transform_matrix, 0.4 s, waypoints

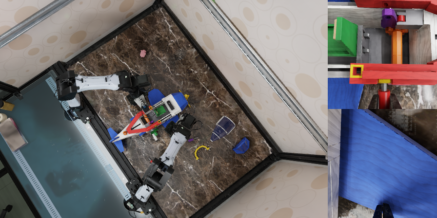R 341 -107 25, -15 31 -94, 22 -91 -34, 2. L 295 80 112, -4 -51 -86, -100 7 0, 12. Camera 262 -157 1346, 9 12 -99, 81 -59 0
right matrix: 0.963 0.224 -0.151 0.341 0.261 -0.913 0.312 -0.107 -0.068 -0.340 -0.938 0.025; gripper: 0.002
left matrix: -0.062 -0.997 -0.038 0.295 -0.860 0.073 -0.505 0.080 0.507 0.001 -0.862 0.112; gripper: 0.012

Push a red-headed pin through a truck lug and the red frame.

right matrix: 0.956 0.241 -0.166 0.335 0.282 -0.909 0.308 -0.098 -0.077 -0.341 -0.937 -0.003; gripper: 0.001
left matrix: -0.072 -0.997 -0.037 0.291 -0.857 0.080 -0.508 0.083 0.510 -0.005 -0.860 0.112; gripper: 0.000
